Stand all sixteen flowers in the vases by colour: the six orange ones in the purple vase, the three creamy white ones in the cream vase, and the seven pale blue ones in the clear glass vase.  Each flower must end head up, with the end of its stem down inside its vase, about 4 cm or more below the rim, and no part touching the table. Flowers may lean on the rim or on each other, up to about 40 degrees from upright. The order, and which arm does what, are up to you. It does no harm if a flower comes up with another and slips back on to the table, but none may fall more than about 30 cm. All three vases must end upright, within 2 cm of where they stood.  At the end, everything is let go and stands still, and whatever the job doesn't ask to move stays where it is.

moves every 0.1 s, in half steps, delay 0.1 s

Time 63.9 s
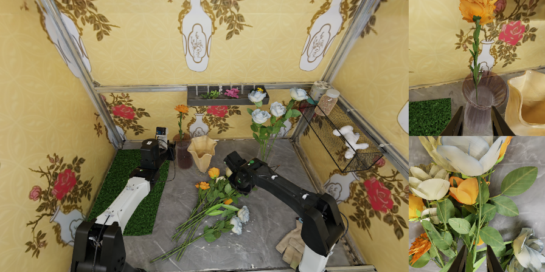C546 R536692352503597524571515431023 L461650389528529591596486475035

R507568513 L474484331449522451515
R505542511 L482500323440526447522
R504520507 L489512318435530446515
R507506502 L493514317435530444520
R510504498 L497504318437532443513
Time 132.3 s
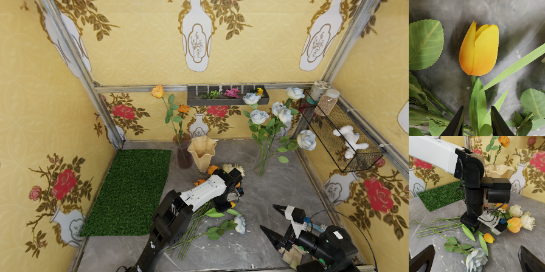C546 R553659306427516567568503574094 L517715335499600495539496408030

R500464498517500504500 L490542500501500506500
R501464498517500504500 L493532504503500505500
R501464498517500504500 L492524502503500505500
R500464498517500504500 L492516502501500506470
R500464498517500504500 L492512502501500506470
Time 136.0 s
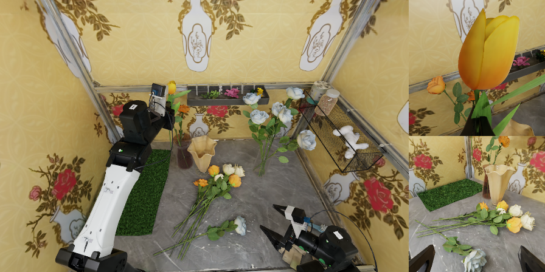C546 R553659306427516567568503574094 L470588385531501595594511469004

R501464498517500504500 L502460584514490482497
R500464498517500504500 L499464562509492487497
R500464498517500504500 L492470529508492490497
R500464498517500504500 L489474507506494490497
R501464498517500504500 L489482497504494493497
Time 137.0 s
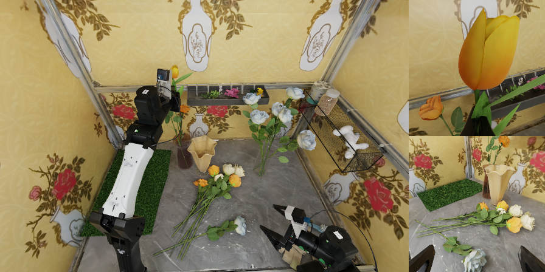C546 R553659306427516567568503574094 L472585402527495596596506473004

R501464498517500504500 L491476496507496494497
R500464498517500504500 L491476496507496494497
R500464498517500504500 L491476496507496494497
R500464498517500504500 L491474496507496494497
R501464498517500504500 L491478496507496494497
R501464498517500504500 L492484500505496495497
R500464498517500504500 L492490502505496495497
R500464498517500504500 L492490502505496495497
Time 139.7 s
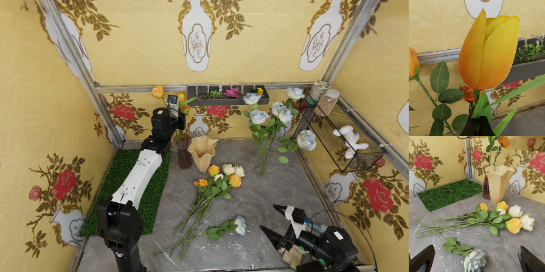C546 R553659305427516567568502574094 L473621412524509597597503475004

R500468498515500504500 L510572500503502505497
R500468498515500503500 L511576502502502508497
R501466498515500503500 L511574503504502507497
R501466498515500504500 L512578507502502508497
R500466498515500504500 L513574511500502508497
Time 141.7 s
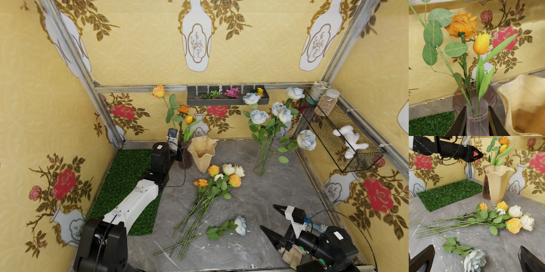C546 R553659305427516567568502573094 L471647389526520594596506473024

R500468498515498504500 L569634360406526535500
R500468498515498504500 L566650356398526539500
R500468498515498503500 L557654353402524538500
R499468496515498503500 L551658354406522535500
R499468496515498503500 L544658366411518534500
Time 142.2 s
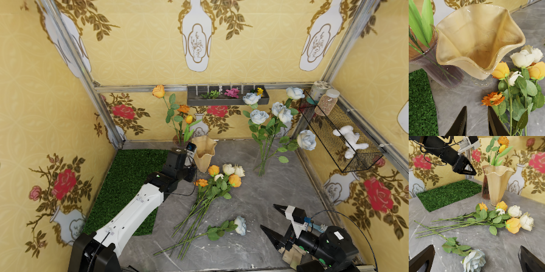C546 R553659306428516567568502573094 L487667365532566568589504454024

R499468496515498503500 L536646376417516530500
R499468496515498503500 L530620410437512521500
R499468496515498503500 L526600438456508513500
R499468496515498503500 L521588468475504506500
R497468497515498503500 L522588489484504504500
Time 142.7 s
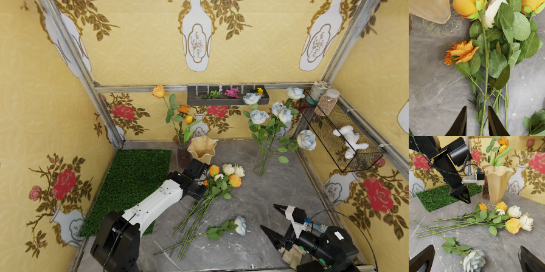C546 R553658306427515567568501573094 L494694350523591534584498447024

R497474497513498503500 L522584497490504502500
R500484498509498502500 L523578503494504499500
R500492498 L520548499
R500494498 L515524494
R498496499 L512510491
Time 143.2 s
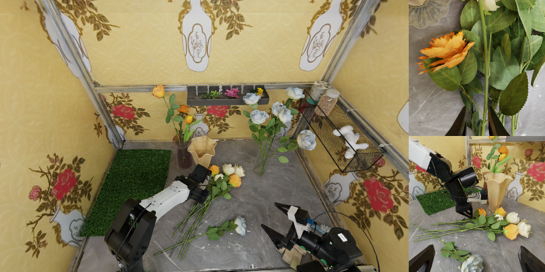C546 R553655306427511567568498574094 L496707351522593531585498447024

R500496498 L509510486494504499500
R500496498 L506512482492504502500
L505512480492504502500
L505512480492504502500
L505512480492504502500
L505512480492504502500
L505512480492504502500
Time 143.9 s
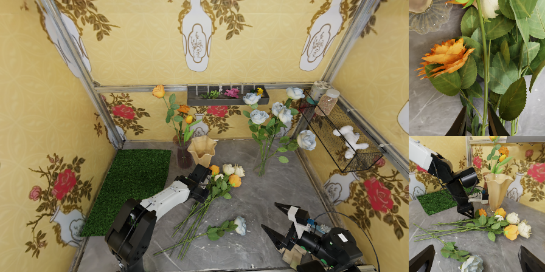C546 R553655305427511567567498574094 L496707352523592532584498447024

L504512481492504502500
L500512484492502502500
L497510486492500502500
L495508489495500503500
L496508491
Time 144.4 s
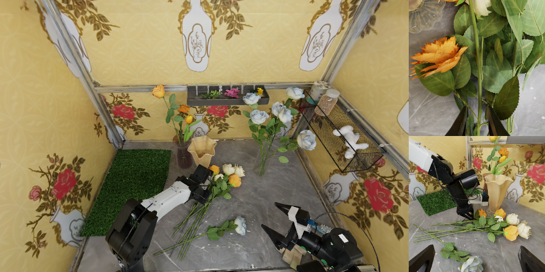C546 R553655305427510567567498574094 L498707351524592530584496445024

L496506493
L496506493
L494506493
L496506493
L496506493
L494506493
L496506493
L496506493
L494506493
L494506493
L496516493495500503507
L498528490493500504507
L499536494493500504500
L501536498
L505532503
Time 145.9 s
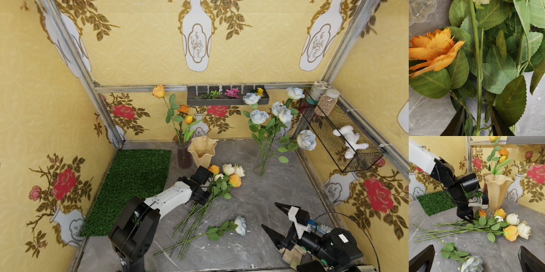C546 R553655305427510567567498574094 L497711350522594527584496446030

L508528506
L505520505
L504512501
L502506500500500500470
L502504500500500500470
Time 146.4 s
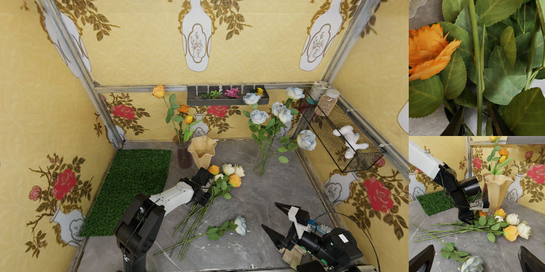C546 R553655305427510567567498574094 L498715351522594527584496446021

L501504498500500500489
hold
hold
hold
hold
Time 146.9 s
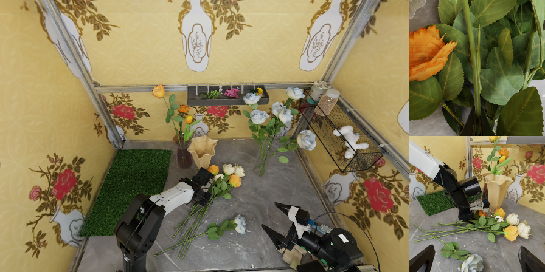C546 R553655305427510567567498574094 L498715351522594527584496445004

hold
hold
hold
L497478488502500500497
L497452478505500497497
L496426456509500494497
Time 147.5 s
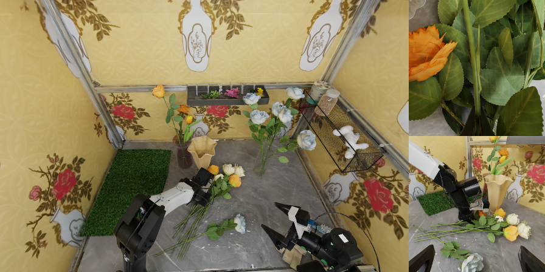C546 R553655305427510567567498574094 L498715350522594527584496446004

L496404441514500490497
L496396425520500487497
L494402415523500486497
L487402421527496485497
L485394436531492482497
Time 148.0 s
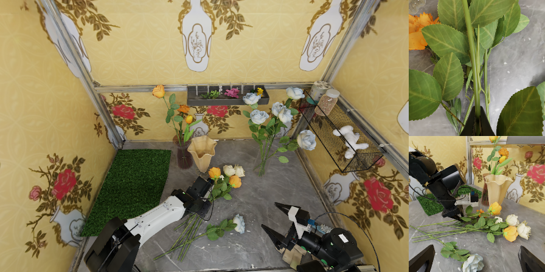C546 R553655305427510567567498574094 L499701335530589534582495443004

L476364469538486480497
L469342489542482479497
L460326504546480479497
L455318511547480480497
L456304515550480478497
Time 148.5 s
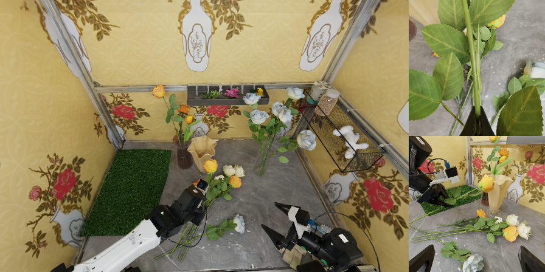C546 R553655305427510567567498574094 L495675328538574556585496447004

L456300515550480478497
L453302520552480477497
L451304526552478477497
L446310548554478477497
L442310567558480476497
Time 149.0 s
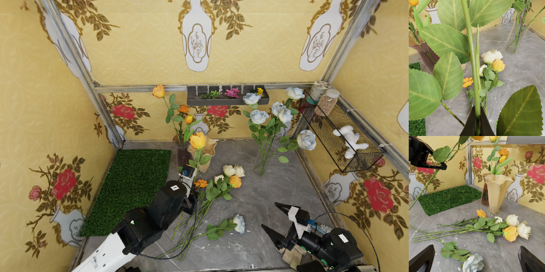C546 R553655305427510567567498574094 L489638332541546579590496456004

L438316593560482475497
L445320606562486477497
L457330619561492479497
L464334622563496479497
L464328622565498478497
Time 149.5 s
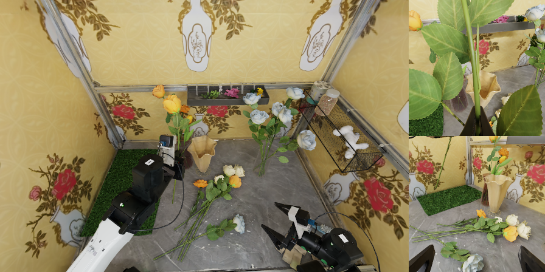C546 R553655305427510567567498574094 L477617354531520593595494469004

L462322616569498477497
L462316614571498479497
L461316610571496479497
L470340616559496482497
L481366618548496486497
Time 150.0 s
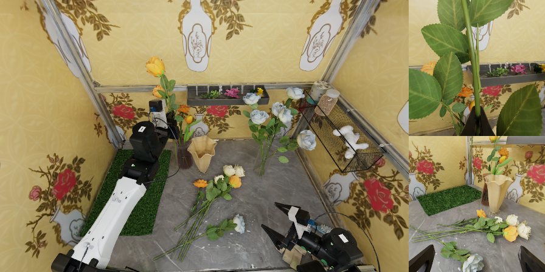C546 R553655305427510567567498574094 L470597384526490596596490473004

L497406606533498490497
L504438594519500495497
L504458567512500497497
L500464551506498501497
L493470522
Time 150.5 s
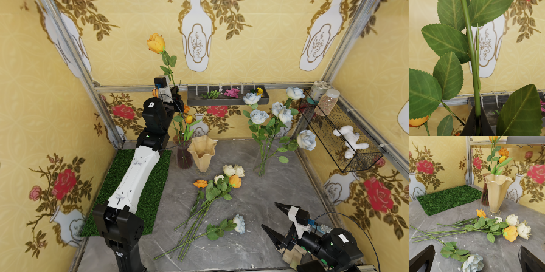C546 R553655305427510567567498574094 L473588408524477594596488473004

L487470505
L484474492
L485470489506498501497
L485468489508498500497
L485466489508498500497
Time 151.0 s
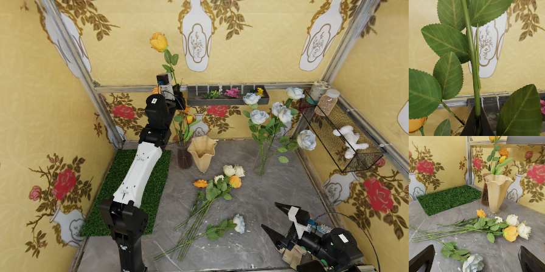C546 R553655305427510567567498574094 L473588411524479595596488473004

L483468490508498500497
L483466490508498500497
L485466489508498500497
L485468489508498500497
L485466489508498500497
L483466490508498500497
L483466490508498500497
L485466489508498500497
L485466489508498500497
L483466490508498500497
L483466490508498500497
L485466489508498500497
L485468489508498500497
L485466489509498502497
L485468489509498502497
L485466489509498502497
L485466489508498500497
L483466490508498500497
L485466489509498502497
L479496489509498502497
L475528490509498504497
L469566489510496506497
L464562480515496504497
L467530473523496503497
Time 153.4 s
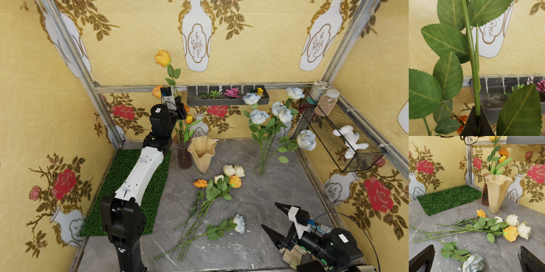C546 R553655305427510567567498574094 L472608414524488596596488475004

L471498472531498499497
L475482475533498498497
L476488477530498497497
L477508483524498496497
L478530487520498497497
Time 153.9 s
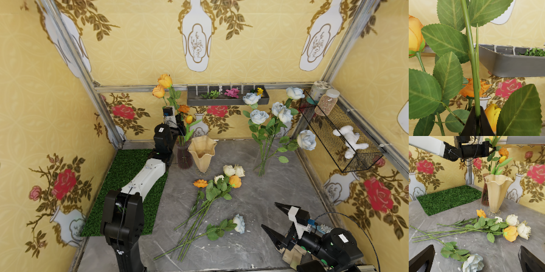C546 R553655305427510567567498574094 L470630414523489597596488476004

L480544495517498496497
L482560500513498495497
L483554506511498495497
L483540504512498497497
L482500502514498497521
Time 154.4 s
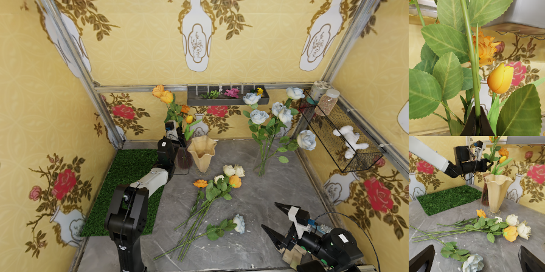C546 R553655305427510567567498574094 L470649413523490597596486476004

L482472500516498498521
L482460500516498498516
L484464500514498499500
L484470502510498500500
L484472502510498500500
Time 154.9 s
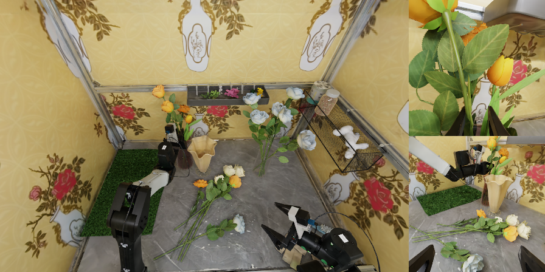C546 R553655305427510567567498574094 L470650413522487597596485476024

L477470475509498502500
L472464445509498502500
L465454406509498502500
L461416382516498500500
L470414369509500502500
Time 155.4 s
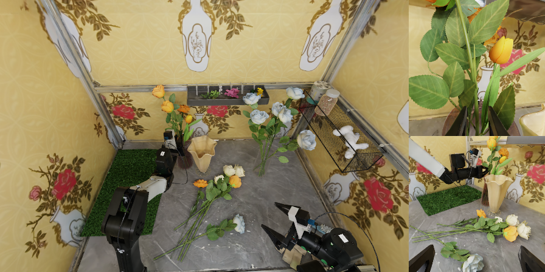C546 R553655305427510567567498574094 L467655404522493597596485477024

L483428368499502506500
L507480369465508519500
L528534370433512529500
L546584367407514539500
L546626366390516547500
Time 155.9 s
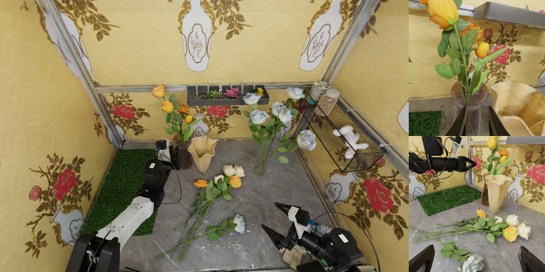C546 R553655305427510567567498574094 L469648378527508596595486474024

L537646365389514550500
L527650358390512549500
L520650353398510547505
L515642358404508544505
L509630376413506540500
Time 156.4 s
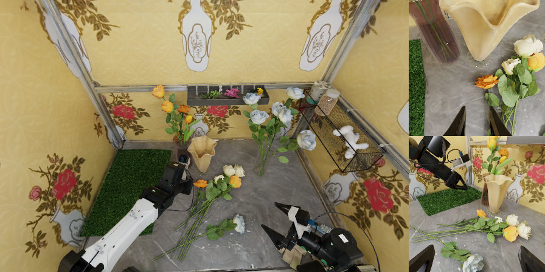C546 R553655305427510567567498574094 L482675353528570565594492468028

L506614389420504536500
L503590425444502526500
L505576453464500515500
L503568487483500506500
L505572505492500502500
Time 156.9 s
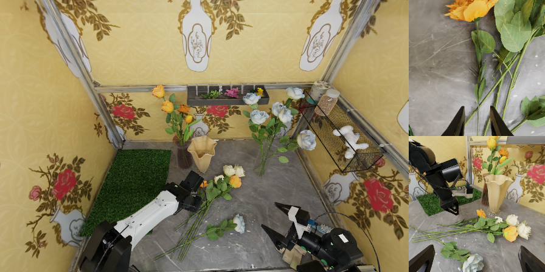C546 R553655305427510567567498574094 L485700337513595529594497466029

L506568517
L510556526
L510526526505500495500
L509504520507500494500
L506492515505500495500
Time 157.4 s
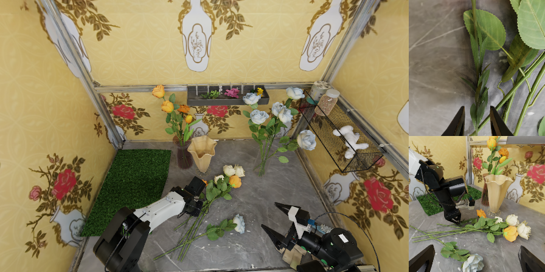C546 R553655305427510567567498574094 L486714337512596525594497467029

L502492508
L499492506
L497492505
L497492503
L497492505
L497492505
L497492505
L497492505
L497492505
L497492505
L497492505
L497492503
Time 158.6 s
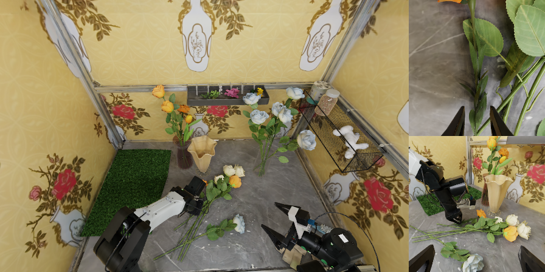C546 R553655305427510567567498574094 L486714338513596526594496467029

L499492502
L500494502
L500494502
L500494502
L500492502
L500492502
L500494502
L500494502
L502494501
L502494501
L509496519
L515500537504500499500
L518510541
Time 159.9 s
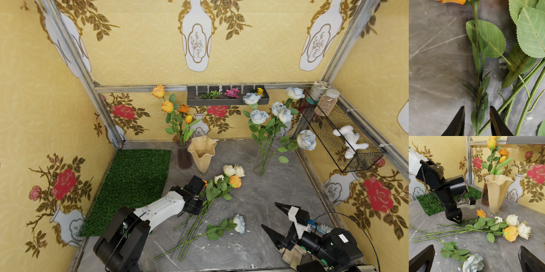C546 R553655305427510567567498574094 L486713339513596526594496467029

L514526534
L510534522
L510534522
L509522519
L508510515506502499500
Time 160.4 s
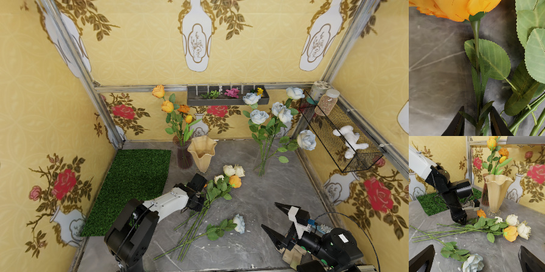C546 R553655305427510567567498574094 L488718344512596526595496468029

L507504511504504499471
L506504507504504499471
L503504505502502500490
L503506503
L503506503
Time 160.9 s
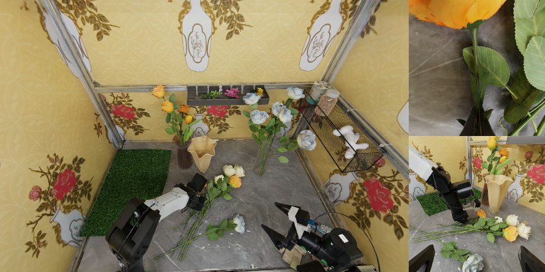C546 R553655305427510567567498574094 L489718345513595527595496468004

L503506503
L503506503
L503506503
L503506503
L503506503
L502506501
L500504500
hold
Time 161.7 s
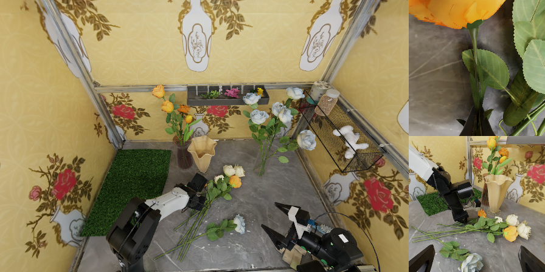C546 R553655305427510567567498574094 L489719345514595528595496468004

hold
L496478491
L489452482502500500497
L483422465510500498497
L478396450519500493497
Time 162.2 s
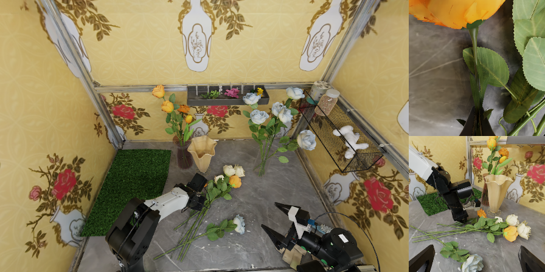C546 R553655305427510567567498574094 L489717345514595528595496468004

L473384439529500491497
L470388437533498492497
L473378457535496492497
L473364482537492491497
L474346504541490490497
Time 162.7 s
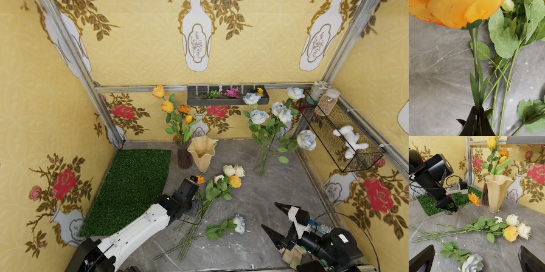C546 R553655305427510567567498574094 L485693336523585547594494465004

L474330512545490489497
L478314520549490488497
L476308520551492488497
L474310521551492490497
L472314521551492490497
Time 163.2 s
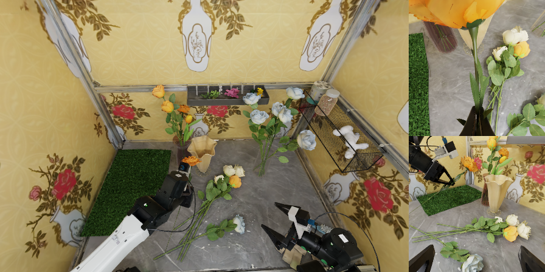C546 R553655305427510567567498574094 L482659340528565570594494468004

L466316531553492489497
L465314541554490487497
L465312560558492484497
L470308573564494483497
L475318592566496482497
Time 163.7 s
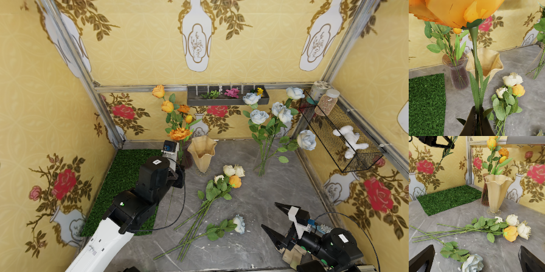C546 R553655305427510567567498574094 L476626349528538588596495472004

L481326601568500482497
L485326607570502481497
L485318607573502480497
L484310605575504480497
L483306601577504479497
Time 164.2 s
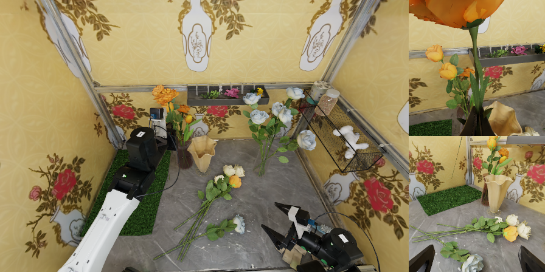C546 R553655305427510567567498574094 L470601373524505597597494476004

L491332607568504484497
L502360613556504486497
L515410605535504492497
L521450596519504493497
L521474571507504496497
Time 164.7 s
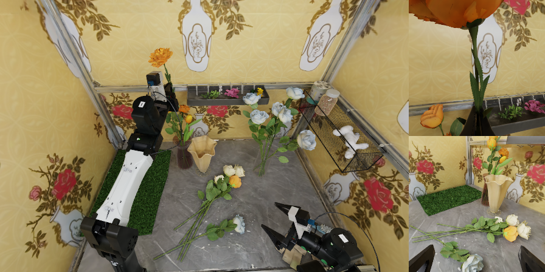C546 R553655305427510567567498574094 L469579403522472594597494475004

L518484555
L509492527
L506494507
L503496495
L502488491
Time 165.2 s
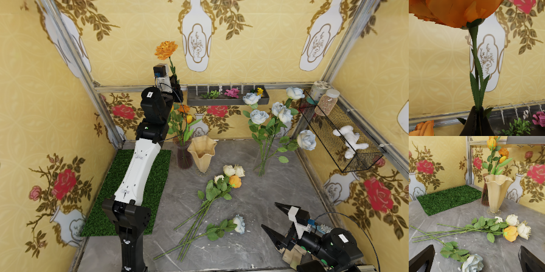C546 R553655305427510567567498574094 L471579411522472593597494475004

L500486492
L500486492
L502484491
L500484492
L500484492
L500484492
L500486492
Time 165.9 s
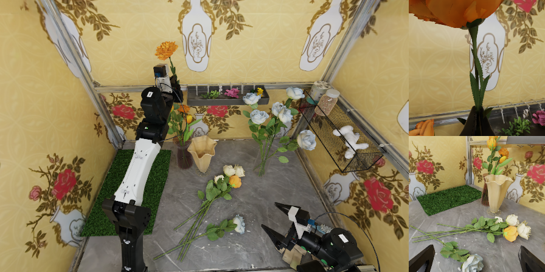C546 R553655305427510567567498574094 L472579411523473593597494475004

L500486492
L500486492
L500486492
L501486494
L500486492
L501486494
L499490494
L499490494
L499490496
L499490496
L499490496
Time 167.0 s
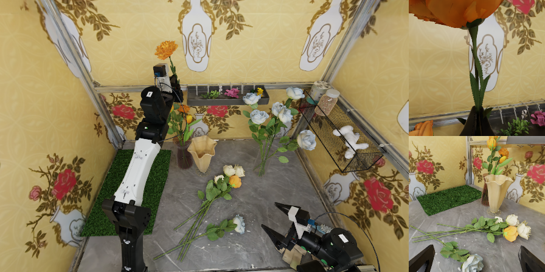C546 R553655305427510567567498574094 L472578410523472593596494474004

L499494496
L500496498
hold
L499524496
L499552496
L500588490500500500497
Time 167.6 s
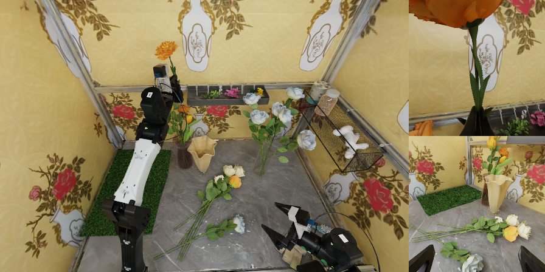C546 R553655305427510567567498574094 L472582411523474594596494474004

L496580476508500498497
L494552468516500496497
L493522471521500495497
L494510477523500494497
L493516481519500495497
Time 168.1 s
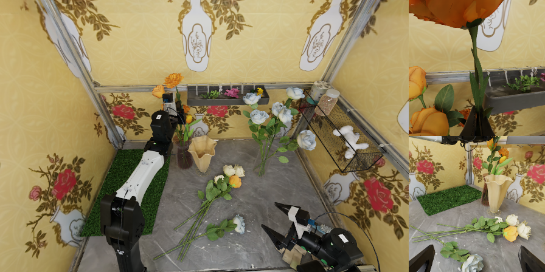C546 R553655305427510567567498574094 L472611413524484596597493475004

L494534483515500494497
L493550487511500495497
R481508517485516499500 L493566489509500496497
R465514533473530498500 L494578493507500496497
R442524566454556497500 L495584497505500497497
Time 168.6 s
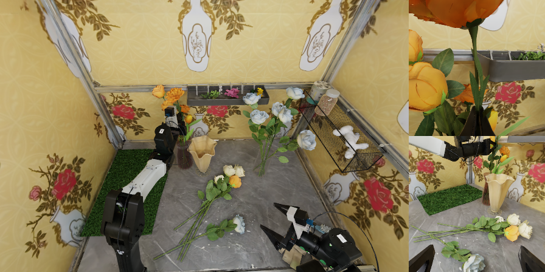C546 R550656304424513564565500576094 L472628413524484596597493475004

R451522613443596495500 L497594503
R457516638441622496500 L497582503503500497497
R455508638442630500500 L499566502
R455516630446628505484 L498528499506500499521
R449534613444620505484 L497510497506500499521
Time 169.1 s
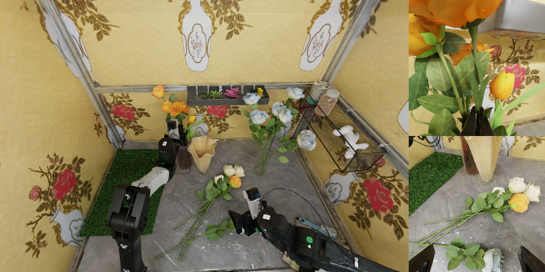C546 R529667320460554574591513539090 L472645414524486596597492475007

R447568595441610502465 L491498471504500499515
R450596584436604497473 L485496446
R465608568437596493465 L475486412
R475608551437588493477 L468450386507496496500
R497600530451564491484 L465426373511498493500
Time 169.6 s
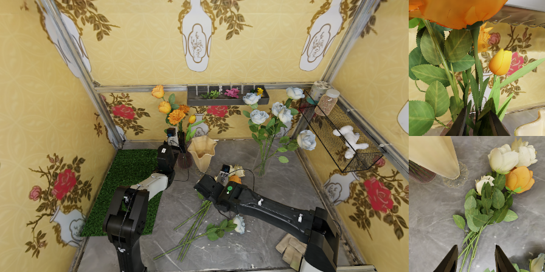C546 R509681344504581558595516472036 L470652406525491596596492474024

R514594517463546490494 L465426371510500491500
R535590508474526488500 L463450363485510481515
R534586514485516489500 L459476358458520473515
R529580520492508492500 L459498349434530465522
R526580523494504493500 L466520344418536460515
